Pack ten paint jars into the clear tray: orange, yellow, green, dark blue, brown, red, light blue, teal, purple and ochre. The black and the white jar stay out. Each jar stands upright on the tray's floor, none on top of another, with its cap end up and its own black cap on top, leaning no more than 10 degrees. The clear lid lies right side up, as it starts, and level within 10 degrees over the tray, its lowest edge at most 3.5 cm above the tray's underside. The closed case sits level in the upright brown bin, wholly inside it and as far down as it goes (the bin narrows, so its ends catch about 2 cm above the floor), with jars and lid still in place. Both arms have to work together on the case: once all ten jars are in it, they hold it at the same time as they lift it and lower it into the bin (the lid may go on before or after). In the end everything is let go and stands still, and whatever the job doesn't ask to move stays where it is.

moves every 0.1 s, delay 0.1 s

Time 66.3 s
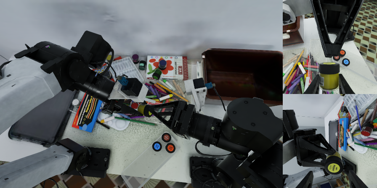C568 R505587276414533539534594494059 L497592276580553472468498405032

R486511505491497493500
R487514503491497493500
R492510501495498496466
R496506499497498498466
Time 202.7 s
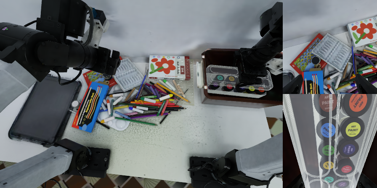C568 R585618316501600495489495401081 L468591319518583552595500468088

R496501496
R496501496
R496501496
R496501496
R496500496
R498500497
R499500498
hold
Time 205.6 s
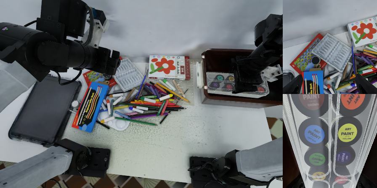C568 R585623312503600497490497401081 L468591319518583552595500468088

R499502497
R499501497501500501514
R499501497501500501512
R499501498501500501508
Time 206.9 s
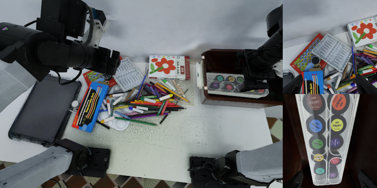C568 R585607312500600496491496401092 L468591319518583552595500468088

R508456496504500499500
R505472496
R503484495
R503487498
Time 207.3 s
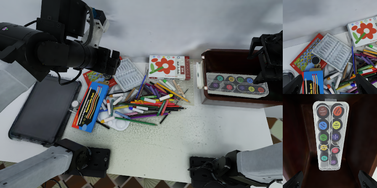C568 R587598311500600496491496400092 L468591319518583552595500468088

R504489500504500499500
R504489502505501498500
R505489503505501498500
R504489503505501498500
R504489503505501498500
R504489503505501498500
R505489503505501498500
R505489503505501498500
R504489503505501498500
R504489503505501498500
R504489503505501498500
R504489503505500498500
R504489503505500498500
R504490503504500498500
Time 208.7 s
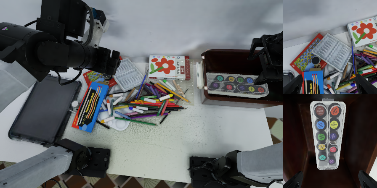C568 R587598310500600496491496401092 L468591319518583552595500468088

R503492503504500498500
R503493502503500499500
R503494502503500499500
R503494502503500499500
R503494502503500499500
R503494502503500499500
R503494502503500499500
R502494502
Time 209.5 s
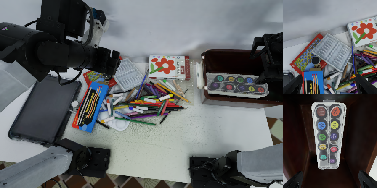C568 R587597310500600497490497401092 L468591319518583552595500468088

R501495502
R500497502
hold
hold
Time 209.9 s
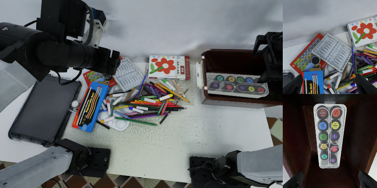C568 R588595311501600499490499400092 L468591319518583552595500468088

hold
hold
hold
hold
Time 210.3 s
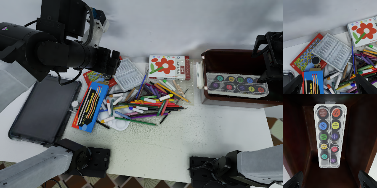C568 R588595311501600499490499400092 L468591319518583552595500468088

hold
hold
hold
hold
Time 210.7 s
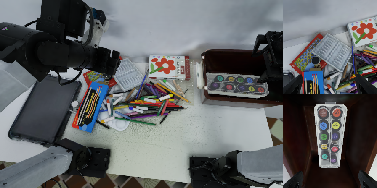C568 R588595311501600499490499400092 L468591319518583552595500468088

hold
hold
hold
hold
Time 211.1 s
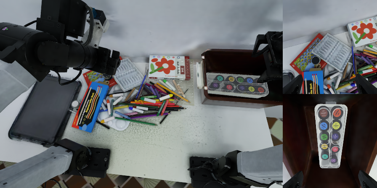C568 R588595311501600499490500400092 L468591319518583552595500468088

done
